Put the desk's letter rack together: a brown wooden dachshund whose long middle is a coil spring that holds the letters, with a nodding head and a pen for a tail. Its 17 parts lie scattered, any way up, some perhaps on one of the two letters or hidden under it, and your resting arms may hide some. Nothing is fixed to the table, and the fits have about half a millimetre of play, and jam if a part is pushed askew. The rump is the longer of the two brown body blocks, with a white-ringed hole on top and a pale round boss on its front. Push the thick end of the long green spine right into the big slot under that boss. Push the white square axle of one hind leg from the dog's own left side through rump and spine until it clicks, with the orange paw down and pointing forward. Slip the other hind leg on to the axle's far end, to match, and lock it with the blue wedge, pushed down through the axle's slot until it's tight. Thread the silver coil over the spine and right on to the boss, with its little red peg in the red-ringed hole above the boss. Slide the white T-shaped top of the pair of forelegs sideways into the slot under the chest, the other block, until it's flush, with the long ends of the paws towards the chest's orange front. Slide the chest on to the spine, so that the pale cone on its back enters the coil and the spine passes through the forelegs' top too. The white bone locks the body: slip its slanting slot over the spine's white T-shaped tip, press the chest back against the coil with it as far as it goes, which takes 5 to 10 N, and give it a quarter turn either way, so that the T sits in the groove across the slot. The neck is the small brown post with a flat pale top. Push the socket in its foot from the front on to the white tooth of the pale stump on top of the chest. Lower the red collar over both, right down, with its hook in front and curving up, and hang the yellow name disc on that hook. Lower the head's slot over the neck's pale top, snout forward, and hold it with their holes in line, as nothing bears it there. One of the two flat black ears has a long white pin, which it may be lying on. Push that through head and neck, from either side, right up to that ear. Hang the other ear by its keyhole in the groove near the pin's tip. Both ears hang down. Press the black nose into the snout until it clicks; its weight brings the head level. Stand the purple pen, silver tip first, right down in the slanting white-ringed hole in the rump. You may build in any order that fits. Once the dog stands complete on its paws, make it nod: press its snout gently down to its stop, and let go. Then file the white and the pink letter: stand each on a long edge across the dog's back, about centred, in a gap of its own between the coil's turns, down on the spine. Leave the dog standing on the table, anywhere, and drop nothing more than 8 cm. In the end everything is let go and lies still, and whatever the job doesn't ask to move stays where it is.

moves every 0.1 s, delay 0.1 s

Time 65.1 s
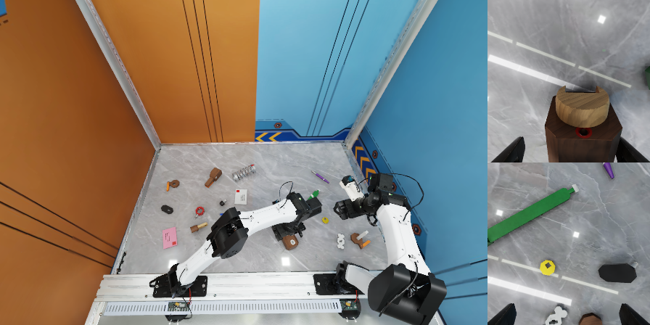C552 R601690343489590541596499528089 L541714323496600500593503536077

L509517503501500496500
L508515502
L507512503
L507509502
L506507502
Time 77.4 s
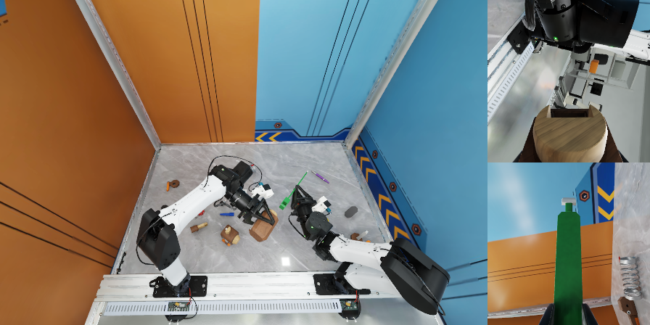C552 R551674358486498599479598499024 L521659313576532443533406491052

R497471487509500512490 L511503509
R502478493507501509490 L506500504
R503481495506501508490 L503498502
R502483497506500507490 L502498500
R501483497505500507490 L502498500
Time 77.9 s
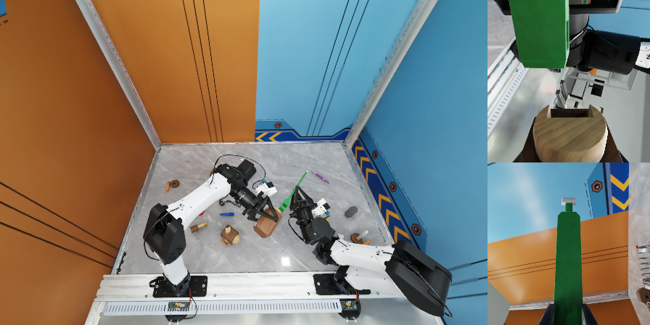C552 R550670355486492599472596504024 L524661316576532444533406490052

R500483497505499506490 L502498500
R500484497505499506490 L501498499
R500485498504499505490 L501498499
R499489499503499504490
R499493499502499502490
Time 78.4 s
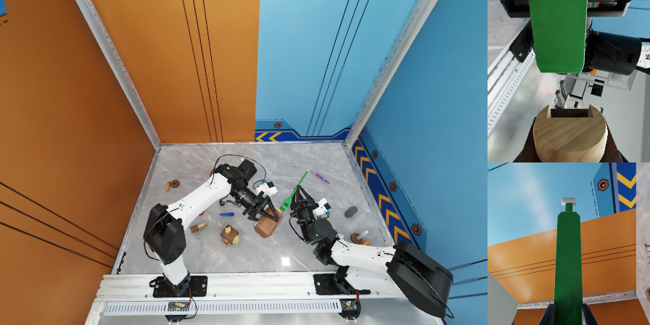C552 R551666354487488598468594507024 L524660316576532444533406491052

R499496500
R498498500
R498499501
R499499501
hold
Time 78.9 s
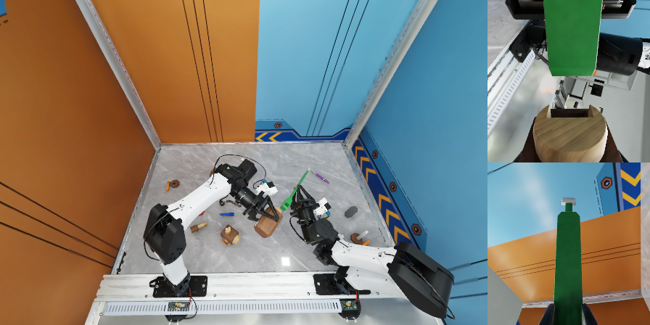C552 R551666354487487598466594508024 L524660316576532444533406491052

hold
hold
hold
hold
hold
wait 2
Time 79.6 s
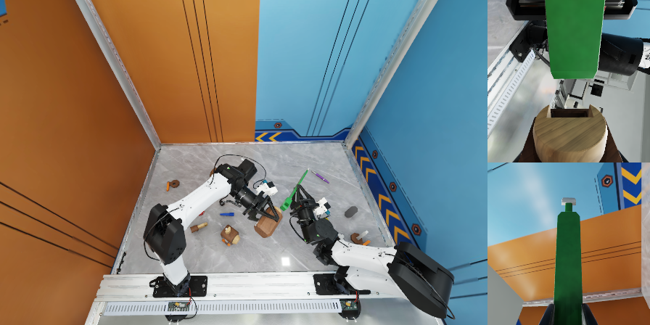C552 R550665354486486598466594508024 L524660316576532444533406491052

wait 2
R498502498
R497502497
R496502494
R494502491
R495502491
R499501493
R503500497500504500490
